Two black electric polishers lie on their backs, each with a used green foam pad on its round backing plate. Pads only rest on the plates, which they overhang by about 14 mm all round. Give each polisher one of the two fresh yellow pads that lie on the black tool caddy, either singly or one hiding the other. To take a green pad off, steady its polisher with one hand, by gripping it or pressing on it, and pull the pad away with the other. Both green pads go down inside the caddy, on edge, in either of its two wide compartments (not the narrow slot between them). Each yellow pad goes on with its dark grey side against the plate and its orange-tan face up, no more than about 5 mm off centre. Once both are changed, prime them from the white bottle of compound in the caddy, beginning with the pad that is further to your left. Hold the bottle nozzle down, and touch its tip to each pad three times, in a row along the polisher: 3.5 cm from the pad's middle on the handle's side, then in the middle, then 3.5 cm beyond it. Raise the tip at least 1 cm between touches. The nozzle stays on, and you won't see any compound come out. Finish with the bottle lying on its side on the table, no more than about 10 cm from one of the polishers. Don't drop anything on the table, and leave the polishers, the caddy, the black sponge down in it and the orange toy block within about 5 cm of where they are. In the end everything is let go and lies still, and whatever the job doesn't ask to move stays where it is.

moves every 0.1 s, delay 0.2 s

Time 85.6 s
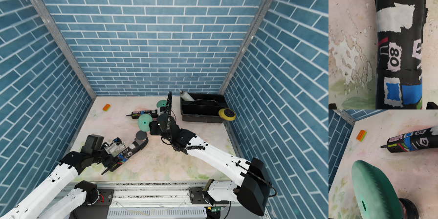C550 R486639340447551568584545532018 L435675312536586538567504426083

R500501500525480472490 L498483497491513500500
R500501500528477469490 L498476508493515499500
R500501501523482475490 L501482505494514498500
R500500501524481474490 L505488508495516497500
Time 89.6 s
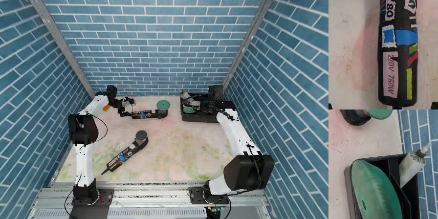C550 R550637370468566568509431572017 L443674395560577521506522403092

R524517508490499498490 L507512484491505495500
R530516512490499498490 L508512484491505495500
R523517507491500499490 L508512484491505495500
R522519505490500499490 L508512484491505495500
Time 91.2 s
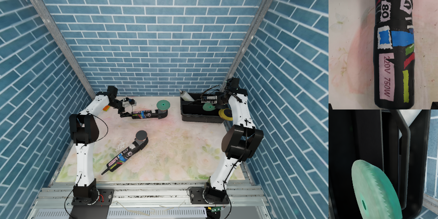C550 R585650386488580558502441581017 L444675394562577518504520402092

R498551506494503498490 L505507487494503497500
R499544507495503499490 L505507487494503497500
R499541505495503500490 L504507488494503497500
R498536502495502501490 L505507488494503497500
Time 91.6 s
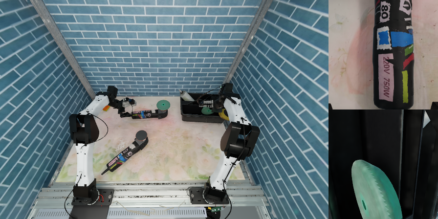C550 R586660388492582557500443582017 L444675394562577518504520402092

R496535500494502501490 L505507488494503497500
R495534499494502502490 L505507488494503497500
R495535499494502502490 L504507488494503497500
R495536498493502502490 L504507488494503497500
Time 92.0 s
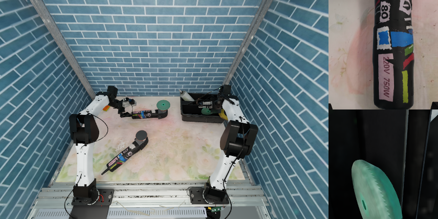C550 R586664390493581558500442581017 L444675394562577518504520402092

R494536497493502502490 L504507489494502497500
R494536497493502502490 L504507490494502497500
R494534496493502502490 L503507490494502497500
R494531496493502502490 L503507490494502498500
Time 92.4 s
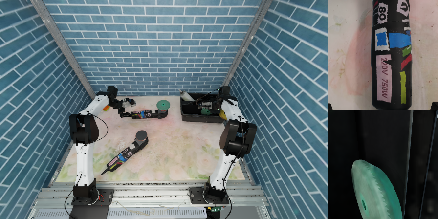C550 R586666391493581558499442581017 L444675393562576517504519402092

R495529494493502502490 L503506490495502498500
R494527494493502503490 L504505491495502498500
R494527493493502503490 L503505492495502498500
R494527493493502503490 L503505492495501498500
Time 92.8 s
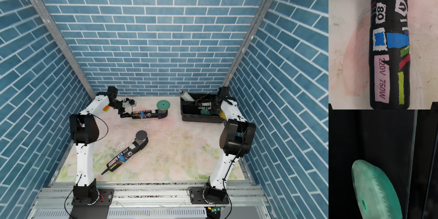C550 R586668391494581558499442581017 L444676393563576516503518402092

R494527493493502503490 L503505492496501498500
R494527493493502503490 L503505491496501498500
R494527493493502503490 L502505491496502498500
R494527492493502503490 L502505492496502498500
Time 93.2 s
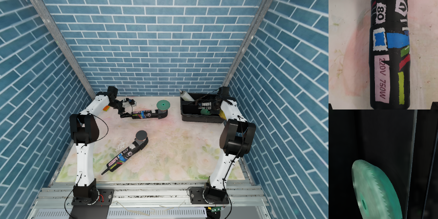C550 R586668392494581558499441581017 L444676393563576516503518402092

R494527492493502503490 L503504492496502498500
R494527492493502503490 L503504492496501498500
R494525493493502503490 L503504492496501498500
R494525493493502503490 L503504492496501498500
R494524493493502503490 L503504492496502498500
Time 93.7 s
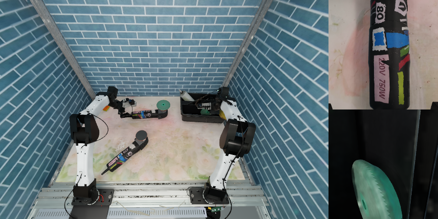C550 R586668391494581558499442581016 L444676393563576516503518402092

R494524493493502503490 L503505492496502498500
R494524493493502503490 L502504492496501498500
R494524493493502503490 L502505492496501498500
R494524493493502503490 L502505492496501498500
R494523493493502502490 L502505492496501498500
R496518494495501502490 L502505492496501499500
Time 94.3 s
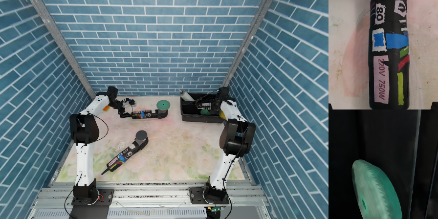C550 R586669391493581558500442582016 L445676393563576516503518402092

R498509496497501501490 L502505492496501499500
R500503497 L502504493496501499500
R500502498 L501504493496501499500
R500502498 L501504494496501499500
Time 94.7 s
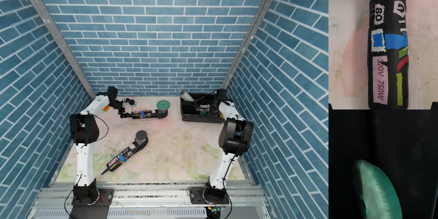C550 R585674390492584554502446584016 L445676392563576516503518402092

R500502498 L501504494497501499500
R500502498 L502504495497501499500
R500502498 L502504495
R500502498 L501504496
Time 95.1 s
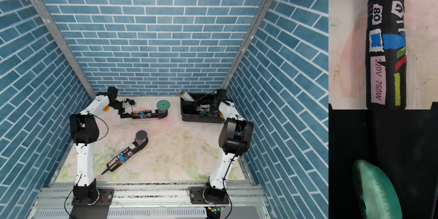C550 R585674390492584554502446584016 L445676392564576515503516401092

R500502498 L501504496
R500501498 L501504496
L502504496
L501503496
L501504496
L501504496
L502504496
L502504496
L501504496
L501503496
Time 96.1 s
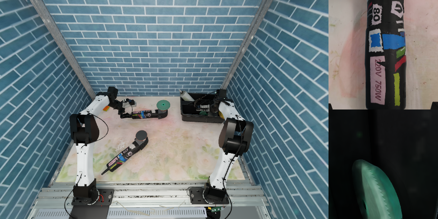C550 R585674390492584553502447585016 L445676392564576514503516401092

L501503496
L501503497
L501503497
R500500500500500500515 L501503497
R500500500500500500515 L501503497
R500500500500500500512 L500503497
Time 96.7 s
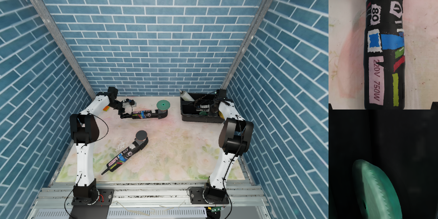C550 R585674390492584553502447585017 L445676391564576514503516401092

L500503497
L500503498
L501502498
R501483494505500499500 L501502498
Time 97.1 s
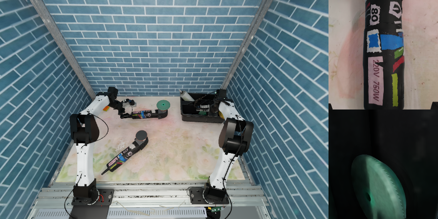C550 R585674390492584553502447585029 L445676391564576514503515401092

R502467488510500499500 L501501499
R505445478517501498500
R508425474524501497500
R515433471527502496506
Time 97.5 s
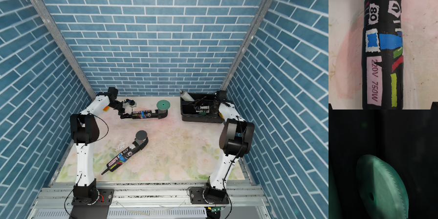C550 R584673386493583555502445584029 L445677391564576513503515401092

R520447474528501496506
R522465475526500496500
R515476489520498497500
R514475489521497496506
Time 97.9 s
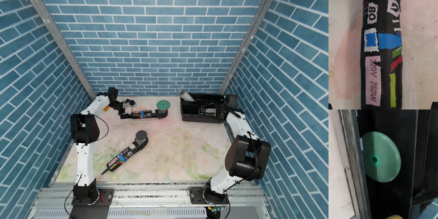C550 R588660373498572569504431572035 L445677391564576512503514401092

R516471487524497495506
R517472476525497495500
R517469483523497494500
R515467486524496493505
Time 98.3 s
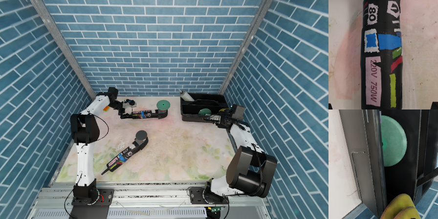C550 R594661363501564577505423563040 L445677391564576512502514401092

R516469483524496493505
R517473475525496493500
R514472482522497493500
R515472486526495491500
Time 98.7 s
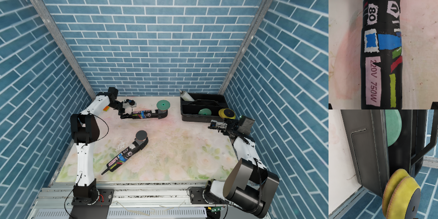C550 R600660354504551586506414551045 L445677391564576512502514401092

R518475487529495490500
R515478489525495491500
R514480501526495491505
R511479514528493490505
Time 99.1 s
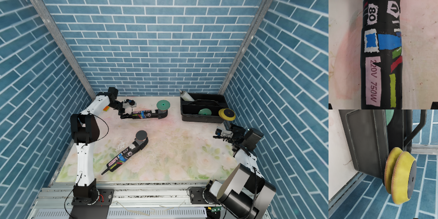C550 R607662345508537593506407536045 L445677391564576512502514401092

R512487514527494492500
R511484512524496491500
R509472512523496489500
R507467512521496489500
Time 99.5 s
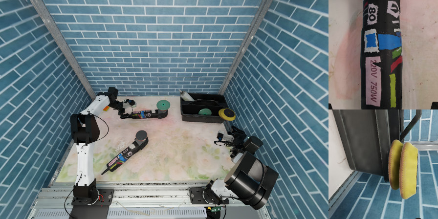C550 R611669347506521598506402520049 L445677391564576512502514401092

R505472509518497490500
R504477507515498492500
R504480506514498493500
R504482506513498493500
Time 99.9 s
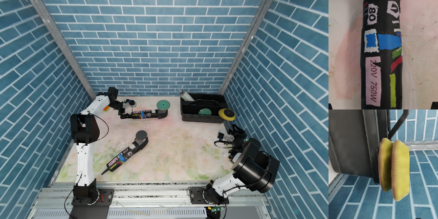C550 R613667350506509599501400509049 L445677391564576512502514401092

R504484506512498494500
R502481505510498494500
R502478503509498493500
R502477503508498493500
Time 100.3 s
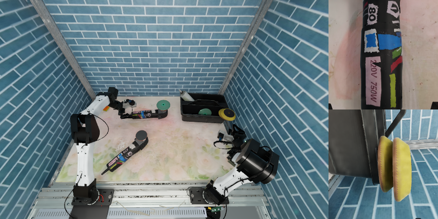C550 R614669351506503600501400503049 L445677391564576512502514401092

R502479502507498494500
R501481503507498494500
R501482503507498495500
R501482503506499495500
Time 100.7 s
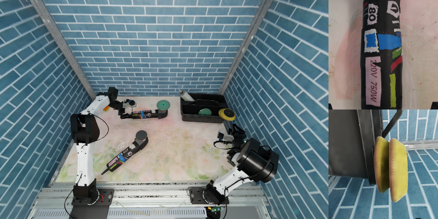C550 R614668351505501600500400501049 L445677391564576512502514401092

R502484502506499495500
R503484502505499495500
R503484502505499495500
R502484502505499495500
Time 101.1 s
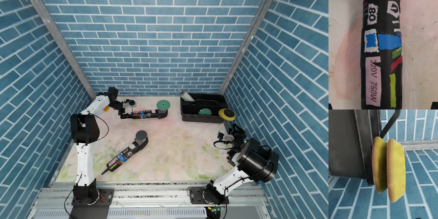C550 R614668351505500600499400500049 L445677391564576512502514401092

R502484502505499495500
R502484502505499495500
R502484502505499495500
R502484502505499495500
R502485502505499495500
R501488501504499496500
R500492500503499498500
R500495500
R501496500
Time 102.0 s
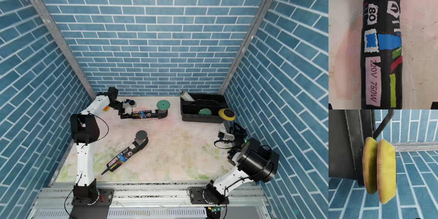C550 R614665352504497600496400497049 L445677391564576512502514401092

R501498500
R501498500
R501498500
hold
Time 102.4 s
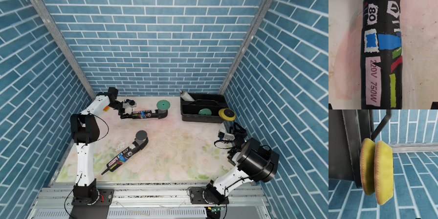C550 R614664352504496600496400496049 L445677391564576512502514401092

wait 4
R501499509
R500500518
R501502523
R499506523
R501508518497502502500
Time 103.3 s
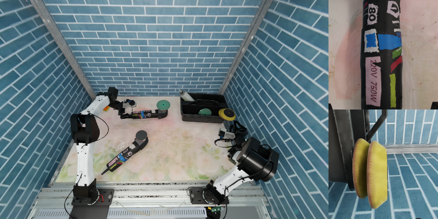C550 R614662355502494600494400494049 L445677391564576512502514401092

R503509511497503502500
R503510510497503503500
R503512509496503503500
R502511511496502503500
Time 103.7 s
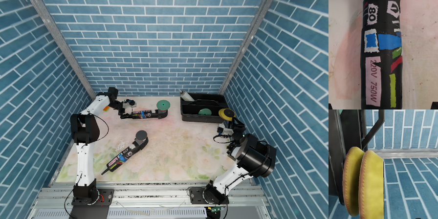C550 R614661360501493600493401493049 L445677391564576512502514401092

R502510511497502502500
R501510511497502502500
R501512510496502502500
R501510507497502502500
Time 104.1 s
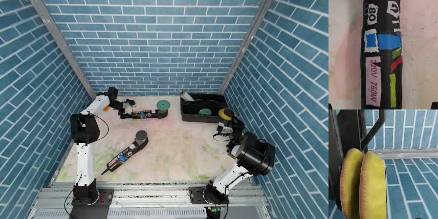C550 R614662363501493600493400493049 L445677391564576512502514401092

R502509504497502502500
R502510503497502502500
R502509502497502502500
R502509502497502502500
